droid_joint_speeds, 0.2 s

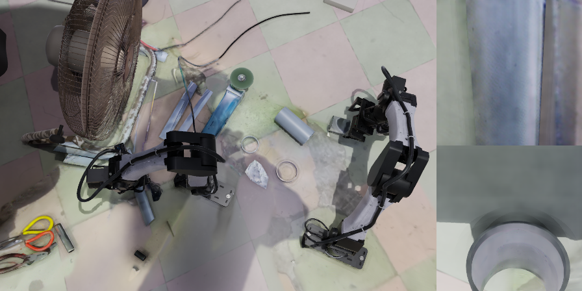R joints 6 121 93 -63 -21 88, 391 -124 63, -4 37 -93, -99 -14 -2, 92. L joints 118 83 44 -49 10 72, -84 441 39, 12 11 -99, 73 -68 1, 59. Camera -189 85 1258, 26 12 -96, 42 -91 0

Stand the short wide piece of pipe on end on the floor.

[0.07, 0.09, -0.19, 0.29, 0.00, 0.06, 0.00, 0.00, 0.00, 0.00, 0.00, 0.00, 0.00, 0.37]
